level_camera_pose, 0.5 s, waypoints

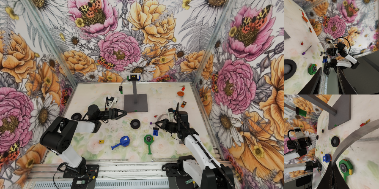R 99 753 382, -75 49 44, 57 82 7, 5. L -114 694 426, 99 -3 11, 2 -92 -39, 37. Camera 887, 0 77 64, 100 0 0
R525688346425549544557582507005 L472674357599497511502408461037

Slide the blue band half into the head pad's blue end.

R500678346403512523526559576000 L472674357599497511502408461038
